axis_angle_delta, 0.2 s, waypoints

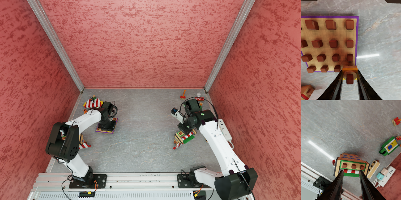R 249 -239 192, 33 10 -94, 68 -71 16, 37. L 307 230 42, 9 -2 -100, -14 -99 0, 30. Camera -122 -36 893, 63 -1 -77, -1 -100 1

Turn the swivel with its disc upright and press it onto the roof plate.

right position: 0.0 0.0 0.0; rotation: -0.32 0.47 0.82 0.1; gripper: 3.7
left position: 0.0 0.0 -0.3; rotation: 0.61 0.79 0.00 0.8; gripper: 1.8
